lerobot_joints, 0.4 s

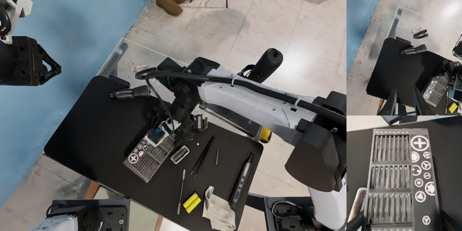R joints 48 137 113 -66 -40 -94, 233 105 52, -47 44 -76, 63 77 5, 89. L joints 6 83 100 -82 11 8, 309 311 297, 44 -13 -89, -9 -99 10, 23. Camera 118 85 587, 32 -2 -95, -1 -100 2
{"right_j1.pos": 47.8, "right_j2.pos": 137.4, "right_j3.pos": 112.9, "right_j4.pos": -65.5, "right_j5.pos": -39.5, "right_j6.pos": -93.9, "right_grip.pos": 97, "left_j1.pos": 6.0, "left_j2.pos": 82.9, "left_j3.pos": 99.6, "left_j4.pos": -81.6, "left_j5.pos": 11.0, "left_j6.pos": 7.5, "left_grip.pos": 25}

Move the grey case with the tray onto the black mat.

{"right_j1.pos": 37.0, "right_j2.pos": 107.0, "right_j3.pos": 78.8, "right_j4.pos": -53.2, "right_j5.pos": -42.0, "right_j6.pos": -79.7, "right_grip.pos": 53, "left_j1.pos": -3.8, "left_j2.pos": 99.4, "left_j3.pos": 99.9, "left_j4.pos": -72.3, "left_j5.pos": 29.3, "left_j6.pos": -0.9, "left_grip.pos": 24}
